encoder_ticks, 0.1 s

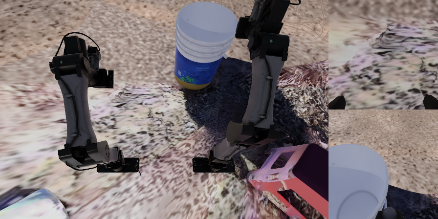R joints -9 90 122 -53 0 -4, 422 -296 447, 91 -15 -38, -14 -99 5, 15. L joints 12 77 100 -86 7 10, 272 270 284, 45 -1 -89, 1 -100 1, 92. Camera -162 15 859, 47 -1 -88, 0 -100 1
1947,3073,3431,1441,2053,2007,15,2183,2923,3181,1073,2125,2160,92

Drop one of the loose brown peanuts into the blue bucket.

2041,3154,3440,1566,2047,2027,12,2183,2923,3181,1073,2125,2160,92
